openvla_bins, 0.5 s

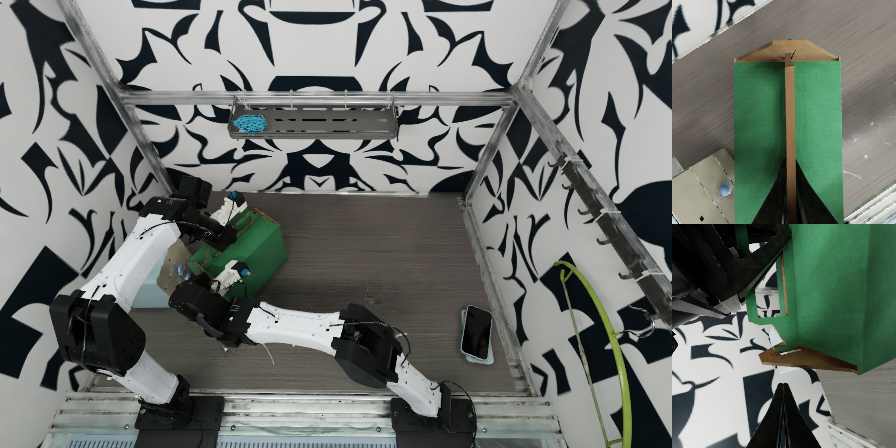R -343 135 761, -59 -32 74, 26 79 55, 0. L -282 41 857, 25 27 93, 83 43 -35, 6. Camera 914, 1 -62 -78

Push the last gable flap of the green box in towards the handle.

136 118 131 128 128 128 0 128 128 128 128 128 128 0
